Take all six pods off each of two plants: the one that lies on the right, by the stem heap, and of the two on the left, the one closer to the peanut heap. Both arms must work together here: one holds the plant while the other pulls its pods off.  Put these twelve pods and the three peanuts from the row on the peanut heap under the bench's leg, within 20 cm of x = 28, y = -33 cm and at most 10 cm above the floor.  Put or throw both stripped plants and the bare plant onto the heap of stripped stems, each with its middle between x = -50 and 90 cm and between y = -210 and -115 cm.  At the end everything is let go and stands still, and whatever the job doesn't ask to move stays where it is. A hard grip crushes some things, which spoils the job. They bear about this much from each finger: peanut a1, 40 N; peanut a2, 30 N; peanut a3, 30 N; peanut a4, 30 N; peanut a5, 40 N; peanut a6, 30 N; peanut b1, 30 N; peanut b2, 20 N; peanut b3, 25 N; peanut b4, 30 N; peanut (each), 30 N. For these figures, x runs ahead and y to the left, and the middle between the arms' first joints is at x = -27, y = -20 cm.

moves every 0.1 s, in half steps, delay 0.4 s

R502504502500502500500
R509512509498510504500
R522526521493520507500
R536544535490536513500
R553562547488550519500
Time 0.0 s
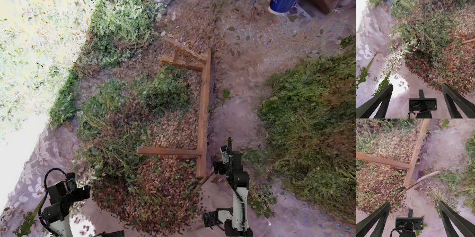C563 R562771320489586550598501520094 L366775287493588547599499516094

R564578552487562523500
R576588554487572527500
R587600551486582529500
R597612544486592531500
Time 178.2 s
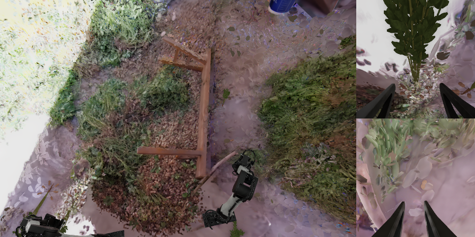C563 R615866329526595517542505409038 L294870247505599512404502529085

R497542477487496508500
R497544475487496508500
R499546474485498508500
R499546472485498508500
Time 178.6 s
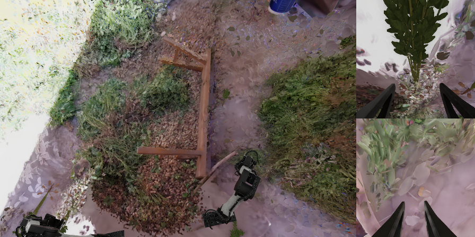C563 R620869329526595518542505409038 L294870247505599512404502529085

R497546471485498508500
R493542473485498508500
R487540472485498508500
R485538474485498508500
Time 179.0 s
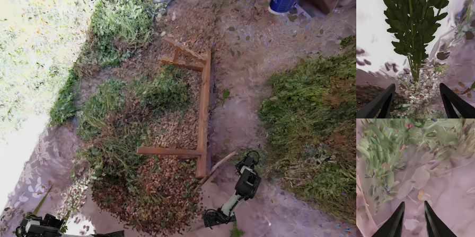C563 R622870329526595518543506410038 L294870247505599512404502529085

R483538472485498508500
R483538472485498508500
R483538472485498508500
R485532474487498508500
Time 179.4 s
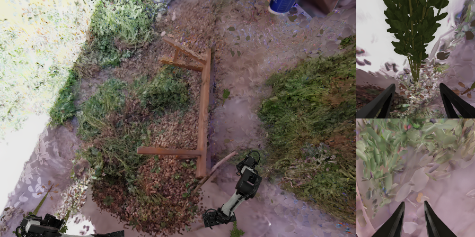C563 R624871329527595518543505410038 L294870247505599512404502529085

R488518480491498507500
R494508487494500503500
R495504491
R495502493
R497502494
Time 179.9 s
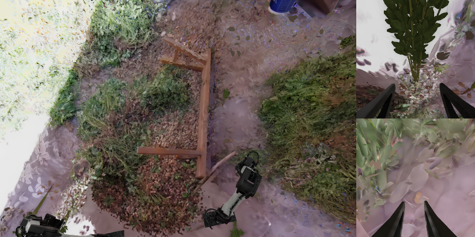C563 R623875327524596515543503410038 L294870247505599512404502529085

R498502496
hold
hold
hold
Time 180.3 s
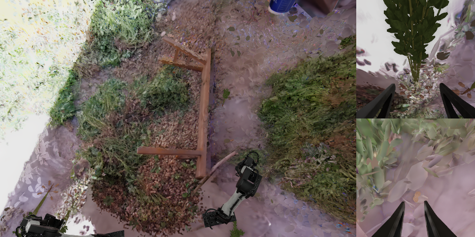C563 R622875326523596513544502410038 L294870247505599512404502529085

R500502500500504500500
R500502498500508500500
R500506496500520500500
R500506496500532500500
R501510494500542498500
R501510490500550498500
R501514488498546496495
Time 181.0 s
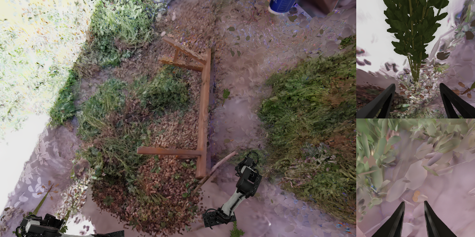C563 R622876326523597513543502410038 L294870247505599512404502529085

R501516492498540496495
R501514494498532496500
R501514494498522496500
R500512496498514496500
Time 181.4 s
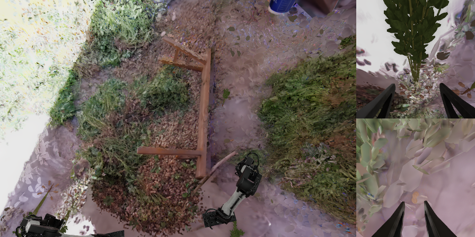C563 R622878325523597509525503403037 L294870247505599512404502529085

R500514498498508496500
R502510500498504496500
R505504505501504494500
R507498507501502492500
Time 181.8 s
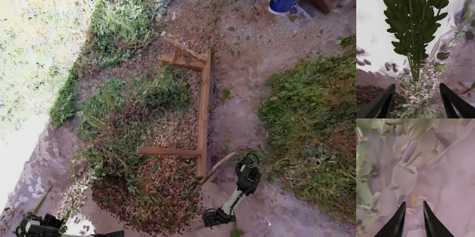C563 R622881324524597505511503401033 L294870247505599512404502529085

R507496509501502492500
R507498507501502492500
R505498509501502494500
R505498507
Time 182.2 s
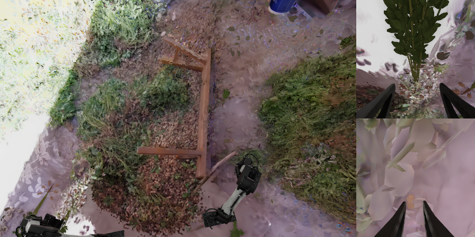C563 R621883323523597503510501400033 L294870247505599512404502529085

R503498504
hold
hold
hold
